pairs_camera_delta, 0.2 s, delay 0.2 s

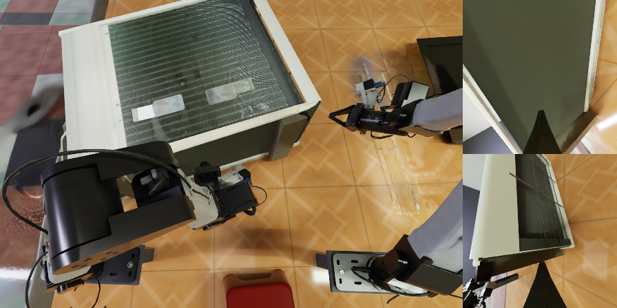R 313 -117 702, -66 -24 71, 69 18 70, 0. L -78 31 654, -23 -58 78, 1 80 60, 0. Camera 887, -1 -36 -93

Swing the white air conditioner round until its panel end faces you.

R: position x=-21 y=-77 z=+38 rotation rx=-29.9 ry=-5.9 rz=+23.5 | L: position x=-92 y=+40 z=-12 rotation rx=-11.7 ry=-18.1 rz=+19.5
